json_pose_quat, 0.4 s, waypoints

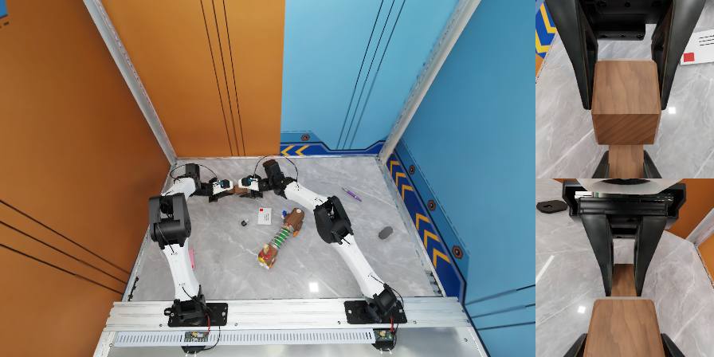R 477 177 81, 7 92 -38, 92 8 37, 55. L 474 232 74, 29 -78 -55, -93 -8 -37, 22. Camera -113 53 892, 63 0 -78, -1 -100 -2
{"right": {"position": [0.477, 0.177, 0.081], "rotation": [0.287, -0.480, -0.677, -0.478], "gripper": 0.055}, "left": {"position": [0.474, 0.232, 0.074], "rotation": [0.176, 0.588, -0.656, 0.439], "gripper": 0.022}}

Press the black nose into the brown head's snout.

{"right": {"gripper": 0.052}, "left": {"gripper": 0.000}}
